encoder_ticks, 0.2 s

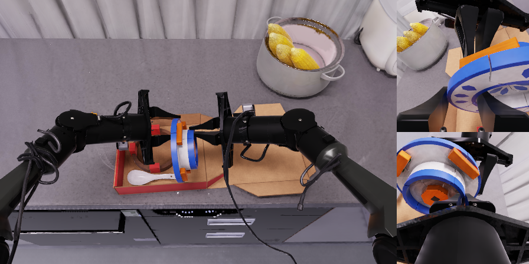R joints 20 91 -62 79 49 33, 321 -7 180, 26 88 -41, 76 8 65, 7. L joints -14 92 -62 -76 51 -48, 338 41 172, 29 -86 -43, -88 -6 -48, 35. Camera -8 -2 711, 52 -2 -85, -3 -100 0
2275,3083,1344,2945,2601,2427,7,1889,3098,1338,1186,2623,1507,35

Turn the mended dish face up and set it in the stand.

2275,3083,1344,2946,2601,2428,0,1889,3098,1336,1188,2624,1504,0
